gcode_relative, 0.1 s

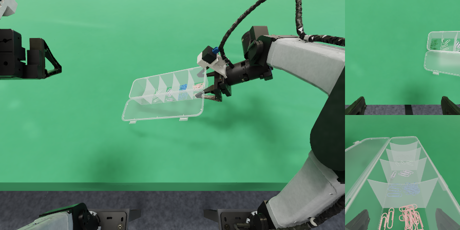R 392 -84 133, 10 81 -58, 99 -13 -2, 81. L 282 274 322, 49 -1 -87, 1 -100 2, 93. Camera 54 7 568, 46 -1 -89, 0 -100 1

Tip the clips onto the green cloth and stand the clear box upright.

T1 G91 G1 X0.8 Y0.3 Z0.0 A0.1 B-0.2 C0.1 S70.5
